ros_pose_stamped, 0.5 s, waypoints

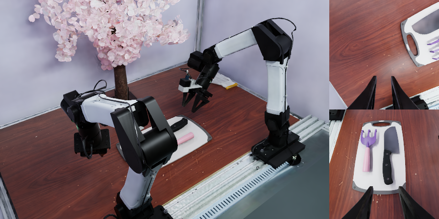R 305 -132 95, -6 66 -75, 100 4 -4, 51. L 255 298 120, 29 -15 -95, -43 -90 1, 31. Camera -429 535 788, 65 -48 -58, -60 -80 0
right_pose: {position: {x: 0.3049, y: -0.1323, z: 0.0947}, orientation: {x: -0.655, y: -0.668, z: -0.231, w: 0.269}}
right_gripper: {position: 0.0510}
left_pose: {position: {x: 0.2547, y: 0.2976, z: 0.1196}, orientation: {x: 0.963, y: -0.216, z: 0.158, w: 0.041}}
left_gripper: {position: 0.0312}

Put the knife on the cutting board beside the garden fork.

right_pose: {position: {x: 0.3098, y: -0.1312, z: 0.1067}, orientation: {x: -0.650, y: -0.673, z: -0.242, w: 0.258}}
left_pose: {position: {x: 0.2547, y: 0.2974, z: 0.1196}, orientation: {x: 0.963, y: -0.216, z: 0.158, w: 0.041}}
left_gripper: {position: 0.0320}
